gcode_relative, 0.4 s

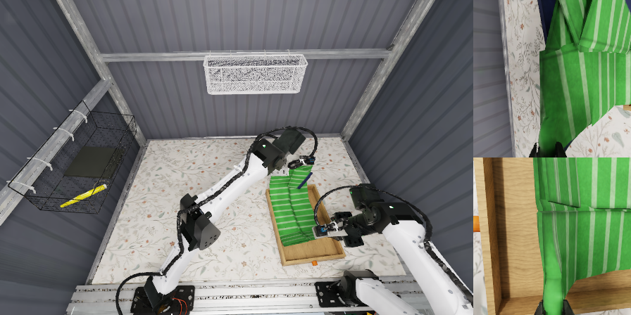R 161 -263 113, 13 28 -95, 98 10 16, 12. L 397 -107 226, 58 -27 -76, -79 1 -61, 11. Camera -54 60 794, 64 -1 -77, -2 -100 -1

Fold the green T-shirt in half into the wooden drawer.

T1 G91 G1 X-8.6 Y-1.3 Z-40.3 A-0.4 B4.2 C0.1 S0.0
T2 G91 G1 X-3.4 Y-2.1 Z-6.2 A0.1 B1.9 C0.1 S0.0
